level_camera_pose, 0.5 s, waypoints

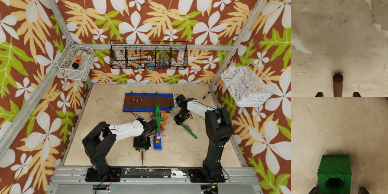R 268 861 458, 0 100 1, 76 0 64, 42. L -13 837 243, 2 97 -25, 100 -1 4, 34. Camera 874, 1 78 63, 100 -1 0
R567715364500600501576500564042 L497709311502597475600499504034

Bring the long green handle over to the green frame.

R567715364500600501576500564043 L497717309501597475600500503033
